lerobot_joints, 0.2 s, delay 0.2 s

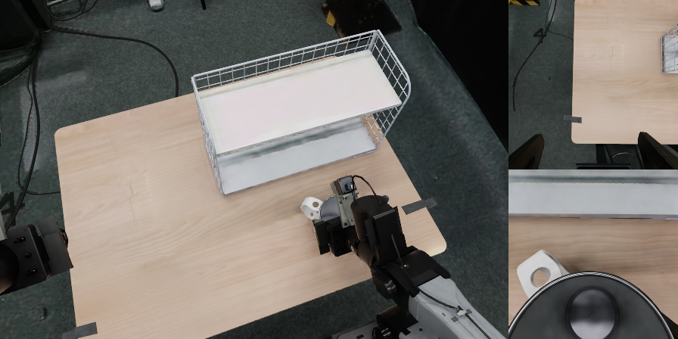R joints 5 48 17 -16 3 3, 248 -217 66, 68 1 -73, 1 -100 0, 92. L joints 13 78 103 -86 6 10, 273 276 325, 49 0 -87, 2 -100 1, 91. Camera 59 30 812, 42 -14 -90, -32 -95 0
{"right_j1.pos": 5.3, "right_j2.pos": 47.5, "right_j3.pos": 16.9, "right_j4.pos": -16.5, "right_j5.pos": 3.4, "right_j6.pos": 3.0, "right_grip.pos": 100, "left_j1.pos": 13.1, "left_j2.pos": 77.7, "left_j3.pos": 102.6, "left_j4.pos": -86.4, "left_j5.pos": 6.2, "left_j6.pos": 10.1, "left_grip.pos": 99}

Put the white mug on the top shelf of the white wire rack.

{"right_j1.pos": 4.7, "right_j2.pos": 47.1, "right_j3.pos": 17.1, "right_j4.pos": -16.5, "right_j5.pos": 2.4, "right_j6.pos": 2.2, "right_grip.pos": 45, "left_j1.pos": 13.1, "left_j2.pos": 77.7, "left_j3.pos": 102.6, "left_j4.pos": -86.4, "left_j5.pos": 6.2, "left_j6.pos": 10.1, "left_grip.pos": 100}
